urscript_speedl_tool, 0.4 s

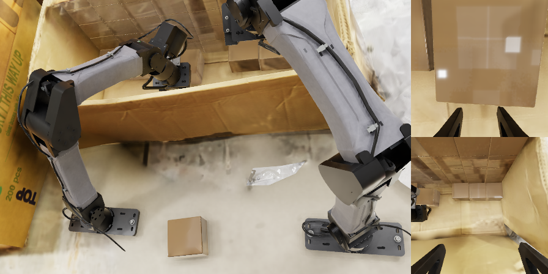R -11 492 436, 6 82 58, 100 -1 -9, 91. L -282 802 547, 1 95 31, 100 2 -9, 43. Camera 853, -23 88 41, 97 25 0

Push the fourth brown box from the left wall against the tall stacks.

speedl(in_tool([0.000, 0.000, 0.000, 0.00, 0.00, 0.00]), a=5) # right
rq_move(1) # right
speedl(in_tool([0.052, 0.002, 0.021, -0.01, 0.13, 0.02]), a=5) # left
rq_move(138) # left
